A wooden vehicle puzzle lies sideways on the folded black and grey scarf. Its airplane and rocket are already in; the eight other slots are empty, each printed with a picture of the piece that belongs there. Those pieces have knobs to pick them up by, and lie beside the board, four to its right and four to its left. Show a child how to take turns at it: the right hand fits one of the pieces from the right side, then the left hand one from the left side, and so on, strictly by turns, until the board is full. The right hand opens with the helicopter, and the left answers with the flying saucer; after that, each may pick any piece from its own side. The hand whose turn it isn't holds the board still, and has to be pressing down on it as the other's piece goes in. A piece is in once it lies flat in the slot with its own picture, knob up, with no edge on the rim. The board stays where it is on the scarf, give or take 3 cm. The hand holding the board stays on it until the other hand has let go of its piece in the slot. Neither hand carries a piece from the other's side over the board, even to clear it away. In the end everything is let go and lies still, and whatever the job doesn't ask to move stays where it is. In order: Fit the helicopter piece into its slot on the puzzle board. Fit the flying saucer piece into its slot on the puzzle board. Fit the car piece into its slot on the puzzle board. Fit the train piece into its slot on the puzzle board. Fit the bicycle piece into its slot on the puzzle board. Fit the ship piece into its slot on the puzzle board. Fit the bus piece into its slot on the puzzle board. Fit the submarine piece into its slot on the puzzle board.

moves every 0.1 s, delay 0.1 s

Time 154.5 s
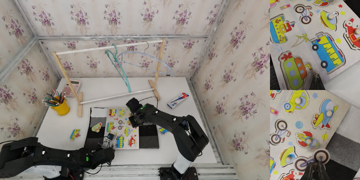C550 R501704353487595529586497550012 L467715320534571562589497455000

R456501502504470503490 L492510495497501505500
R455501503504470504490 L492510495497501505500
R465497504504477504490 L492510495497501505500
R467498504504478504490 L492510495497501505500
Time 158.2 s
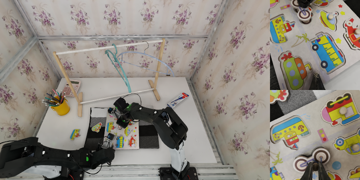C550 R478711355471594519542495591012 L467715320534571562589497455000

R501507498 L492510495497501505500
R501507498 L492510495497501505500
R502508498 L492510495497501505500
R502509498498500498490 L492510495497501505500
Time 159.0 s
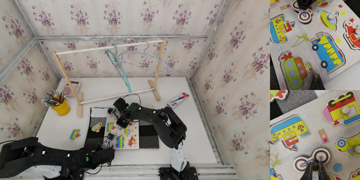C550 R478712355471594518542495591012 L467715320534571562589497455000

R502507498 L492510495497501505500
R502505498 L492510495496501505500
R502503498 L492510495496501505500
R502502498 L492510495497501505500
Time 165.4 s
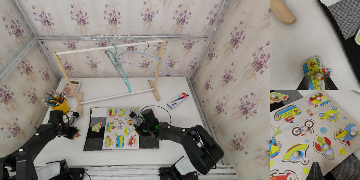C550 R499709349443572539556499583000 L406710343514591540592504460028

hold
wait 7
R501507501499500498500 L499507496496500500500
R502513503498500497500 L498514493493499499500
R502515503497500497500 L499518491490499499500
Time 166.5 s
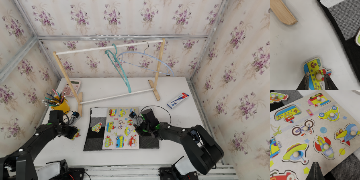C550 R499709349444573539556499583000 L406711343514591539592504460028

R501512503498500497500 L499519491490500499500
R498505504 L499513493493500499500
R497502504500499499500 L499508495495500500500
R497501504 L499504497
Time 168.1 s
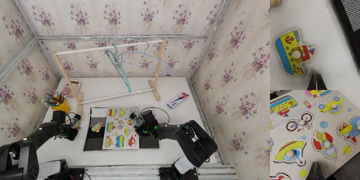C550 R500715349444574538556500583000 L406718340515595528592498460004

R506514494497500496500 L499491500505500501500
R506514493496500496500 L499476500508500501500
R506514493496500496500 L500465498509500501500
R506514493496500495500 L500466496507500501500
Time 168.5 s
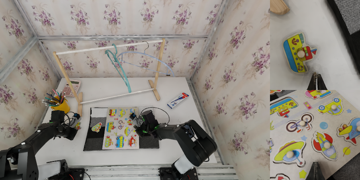C550 R500715350443573538556500583000 L406713341514593534592501460004

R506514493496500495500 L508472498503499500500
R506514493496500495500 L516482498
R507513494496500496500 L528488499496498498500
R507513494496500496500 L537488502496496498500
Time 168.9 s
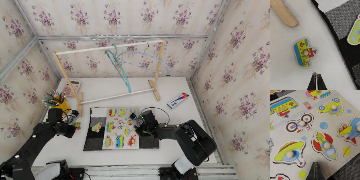C550 R500715350443573538555500583000 L408704342513591539591505459004

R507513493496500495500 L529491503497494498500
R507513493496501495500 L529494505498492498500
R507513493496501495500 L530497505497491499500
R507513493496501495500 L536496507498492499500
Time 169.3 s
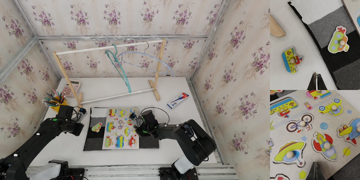C550 R500715350443573538555500583000 L420701343515592537591503458004

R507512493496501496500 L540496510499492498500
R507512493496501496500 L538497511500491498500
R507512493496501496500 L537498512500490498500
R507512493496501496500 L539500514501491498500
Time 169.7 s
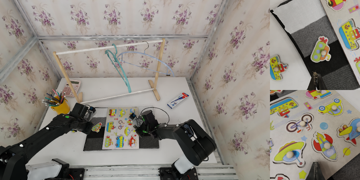C550 R500715350443573538555500583000 L435701344514593534591501459004

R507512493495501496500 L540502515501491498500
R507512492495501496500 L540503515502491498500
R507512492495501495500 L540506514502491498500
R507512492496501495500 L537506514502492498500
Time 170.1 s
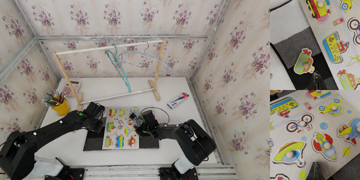C550 R500715350443572538555500583000 L447703347514594533592500462004

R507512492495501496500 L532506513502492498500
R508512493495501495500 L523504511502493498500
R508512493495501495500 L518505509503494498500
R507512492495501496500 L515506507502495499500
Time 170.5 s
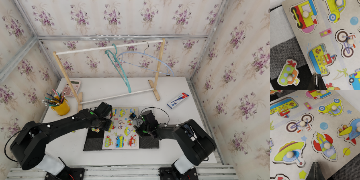C550 R499715350443572538555500583000 L457705350513593533594499466004

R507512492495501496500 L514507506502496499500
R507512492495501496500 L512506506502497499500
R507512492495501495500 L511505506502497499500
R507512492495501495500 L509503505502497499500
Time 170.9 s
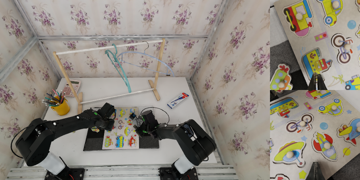C550 R499715350443572538555500583000 L460708350513593533594498467004

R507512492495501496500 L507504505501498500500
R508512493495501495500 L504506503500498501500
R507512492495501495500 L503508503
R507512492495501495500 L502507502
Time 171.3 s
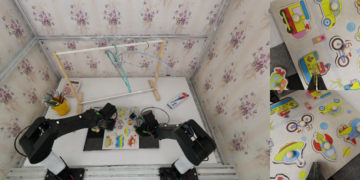C550 R499715350443572538555500583000 L461709351513594533595498468004

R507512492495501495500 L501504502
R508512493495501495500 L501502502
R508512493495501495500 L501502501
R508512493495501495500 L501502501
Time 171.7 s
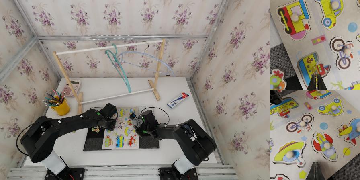C550 R499715350443572538555500583000 L462710352513594533595498468004

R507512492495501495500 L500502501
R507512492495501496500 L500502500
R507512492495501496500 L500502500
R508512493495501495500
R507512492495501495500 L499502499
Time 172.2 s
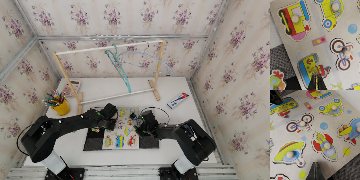C550 R499715350443572538555500583000 L462710352512593534595499469004

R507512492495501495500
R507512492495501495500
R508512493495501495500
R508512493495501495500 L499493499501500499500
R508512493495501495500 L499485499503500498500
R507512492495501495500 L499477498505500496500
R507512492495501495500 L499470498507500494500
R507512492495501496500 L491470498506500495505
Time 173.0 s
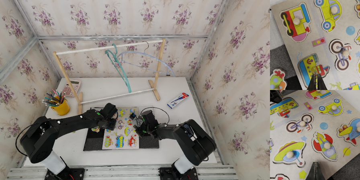C550 R499715350443572538555500583000 L462708352514592536595498469004

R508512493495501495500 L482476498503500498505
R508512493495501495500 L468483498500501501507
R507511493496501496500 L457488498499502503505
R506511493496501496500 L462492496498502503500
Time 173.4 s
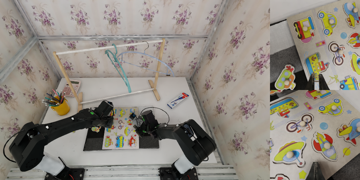C550 R499715350443572538555500583000 L458700353516590541596496471010

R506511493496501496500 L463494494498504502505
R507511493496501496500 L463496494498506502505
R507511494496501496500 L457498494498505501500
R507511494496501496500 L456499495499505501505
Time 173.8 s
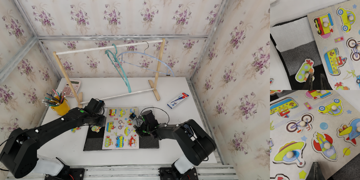C550 R499715350443572538555500583000 L442699354512591541596499473016

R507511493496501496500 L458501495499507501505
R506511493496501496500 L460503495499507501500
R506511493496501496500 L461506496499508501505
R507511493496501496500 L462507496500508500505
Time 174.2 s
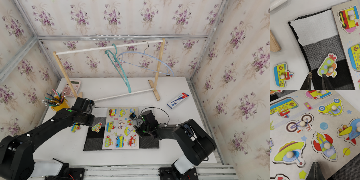C550 R499715350443572538555500583000 L427700355509591540597502474022

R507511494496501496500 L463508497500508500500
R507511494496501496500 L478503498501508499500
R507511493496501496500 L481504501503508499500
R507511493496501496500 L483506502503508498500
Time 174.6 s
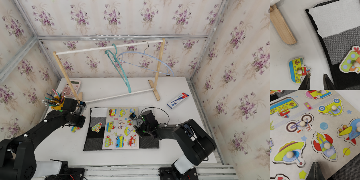C550 R499715350443572538555500583000 L416703354508592538596503472024

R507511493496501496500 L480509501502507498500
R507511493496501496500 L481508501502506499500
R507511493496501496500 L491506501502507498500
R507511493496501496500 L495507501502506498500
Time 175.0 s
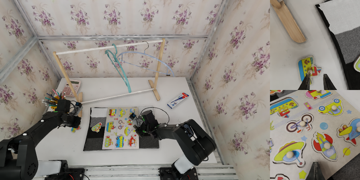C550 R499715350443572538555500583000 L408706355508592538596504471024

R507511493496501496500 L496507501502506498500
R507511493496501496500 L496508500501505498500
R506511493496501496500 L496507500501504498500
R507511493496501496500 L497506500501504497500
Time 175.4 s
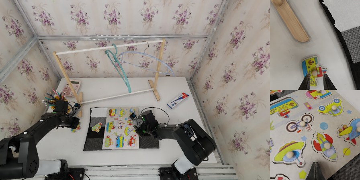C550 R499715350443572538555500583000 L405708355508592538595505469024

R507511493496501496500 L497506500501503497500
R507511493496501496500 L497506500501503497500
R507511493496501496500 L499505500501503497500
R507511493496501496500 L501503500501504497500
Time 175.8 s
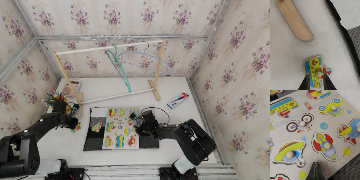C550 R499715350443572538555500583000 L403710355508592538595505469024

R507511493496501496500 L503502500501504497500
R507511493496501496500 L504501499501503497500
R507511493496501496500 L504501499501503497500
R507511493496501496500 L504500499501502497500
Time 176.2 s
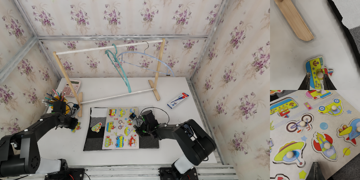C550 R499715350443572538555500583000 L403710355508592538595505468024

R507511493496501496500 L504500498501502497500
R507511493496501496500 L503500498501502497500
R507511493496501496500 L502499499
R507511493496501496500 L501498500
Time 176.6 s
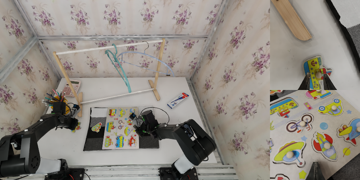C550 R499715350443572538555500583000 L403711355511592538594503467024

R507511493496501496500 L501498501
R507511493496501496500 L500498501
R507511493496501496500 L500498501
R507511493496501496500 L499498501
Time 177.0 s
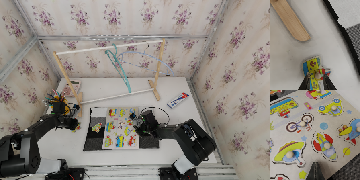C550 R499715350443572538555500583000 L404711355512592538594502466024

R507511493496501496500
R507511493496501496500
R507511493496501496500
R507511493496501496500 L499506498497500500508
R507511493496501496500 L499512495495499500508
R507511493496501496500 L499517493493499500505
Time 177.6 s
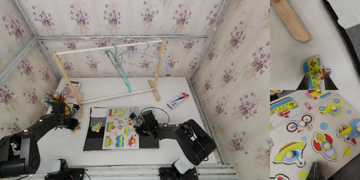C550 R499715350443572538555500583000 L404711355512592539594502466030

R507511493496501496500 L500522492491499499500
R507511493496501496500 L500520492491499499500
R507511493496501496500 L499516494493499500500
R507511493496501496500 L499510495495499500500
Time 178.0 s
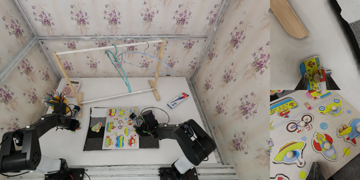C550 R499715350443572538555500583000 L404715354513593533594499466032

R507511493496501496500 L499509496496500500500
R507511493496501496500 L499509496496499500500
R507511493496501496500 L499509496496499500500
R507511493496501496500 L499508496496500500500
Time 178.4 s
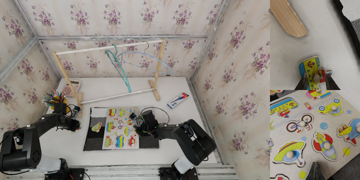C550 R499715350443572538555500583000 L404715353513594532594499466032

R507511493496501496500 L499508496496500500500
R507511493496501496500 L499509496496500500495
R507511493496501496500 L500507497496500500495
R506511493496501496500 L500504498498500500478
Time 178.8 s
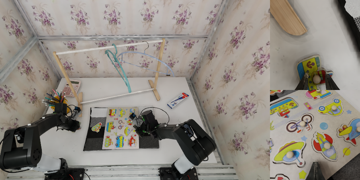C550 R499715350443572538555500583000 L404717353513594530594498466029

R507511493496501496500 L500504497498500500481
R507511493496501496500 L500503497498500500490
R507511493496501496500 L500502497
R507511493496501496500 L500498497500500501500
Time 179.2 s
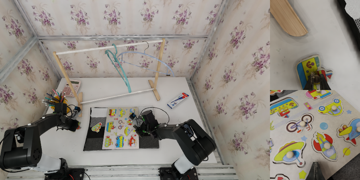C550 R499715350443572538555500583000 L404717353513594531594498466012

R507511493496501496500 L500494497502500501500
R507511493496501496500 L500476497504500501506
R507511493496501496500 L500458497507500502500
R507511493496501496500 L507456499506499502500
R507511493496501496500 L514461503505499501500
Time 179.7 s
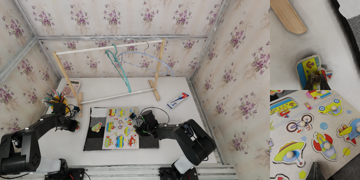C550 R499715350443572538555500584000 L404711352512593533594499466012

R507511493496501496500 L527473502502498500500
R507511493496501496500 L537481499499496499500
R507511493496501496500 L530483500500495500500
R507511493496501496500 L530481504502493500500
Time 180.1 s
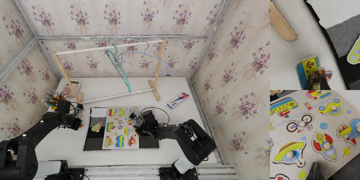C550 R499715350443572538555500584000 L413706351513593533593500463012

R507511493496501496500 L532481505503492500500
R507511493496501496500 L537481506504492500500
R507511493496501496500 L541483506504492499500
R507511493496501496500 L540487507503491499500
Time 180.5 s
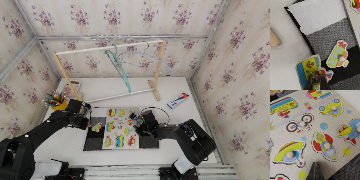C550 R499715350443572538555500584000 L425703350513594533593499464012

R507511493496501496500 L539491507503490499500
R507511493496501496500 L540495507502491499500
R507511493496501496500 L540495508503491499500
R507511493496501496500 L542495510504491499500
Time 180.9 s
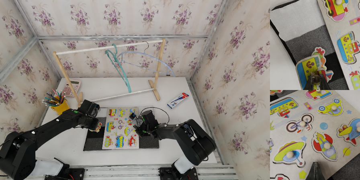C550 R499715350442572538555500584000 L439704349512594531594499466012

R507511493496501496500 L542496511505491498500
R507511493496501496500 L539498511506491498500
R507511493496501496500 L534498511506491497500
R507511493496501496500 L526496512506492498500
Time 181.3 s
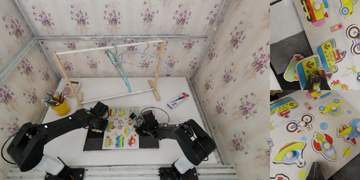C550 R499715350442572538555500584000 L452706349511595530595499469012

R507511493496501496500 L521496512506493498500
R507511493496501496500 L519496512506494498500
R507511493496501496500 L517497511505495498500
R507511493496501496500 L516497510505496498500
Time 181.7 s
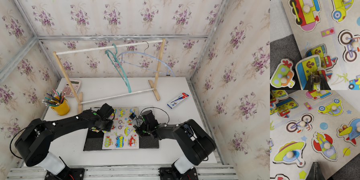C550 R499715350442572538555500584000 L457709349510594531596499473012

R507511493496501496500 L515495510505496498500
R507511493496501496500 L513494510505497498500
R506511493496501496500 L510495510504497499500
R507511493496501496500 L507497510504497500500
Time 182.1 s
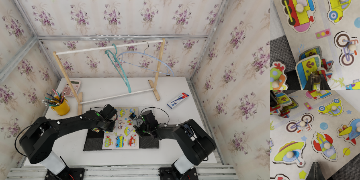C550 R499715350442572538555500584000 L460711349510594531597498474012

R507511493496501496500 L506499509503498501500
R507511493496501496500 L506497509503498500500
R507511493496501496500 L506494508504498500500
R507511493496501496500 L506492509505498499500
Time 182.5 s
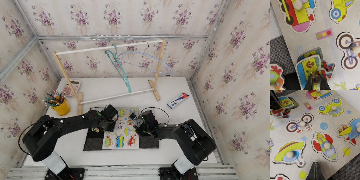C550 R499715350442572538555500584000 L460713350508595530597499475012

R507511493496501496500 L506491508505498499500
R507511493496501496500 L506491508505499499500
R507511493496501496500 L505492508504499499500
R507511493496501496500 L505492507504499499500
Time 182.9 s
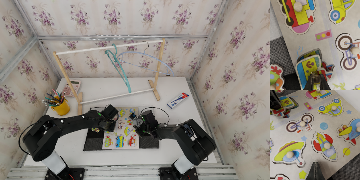C550 R499715350442572538555500584000 L461712350509595531597500475012

R507511493496501496500 L503494505503499499500
R507511493496501496500 L501497502
R507511493496501496500
R507511493496501496500
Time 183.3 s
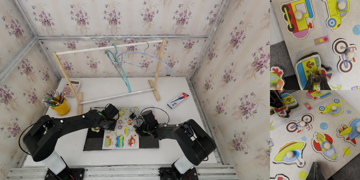C550 R499715350442572538555499584000 L462711352509594534597500476012

R507511493496501496500
R507511493496501496500
R507511493496501496500 L500500502500498500500
R507511493496501496500 L499502504499496499500
R507511493496501496500 L499502503499496499500
R507511493496501496500 L499503502
R507511493496501496500 L500505500
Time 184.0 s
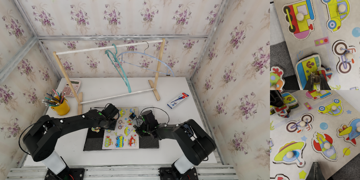C550 R499715350442572538555499584000 L462710352509593534598499478012

R507511492496501496500 L499505500
R507511493496501496500 L499506500
R507511493496501496500 L499506500
R507511493496501496500 L499507499498500502500
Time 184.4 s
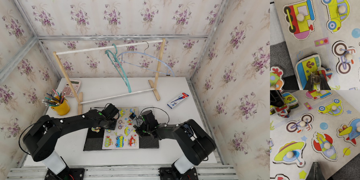C550 R499715350442572538555499584000 L462710352509593535598498479012

R507511493496501496500 L498507499498500502500
R507511493496501496500 L498508499498500502500
R507511493496501496500 L498507499
R507511493496501496500 L498507499
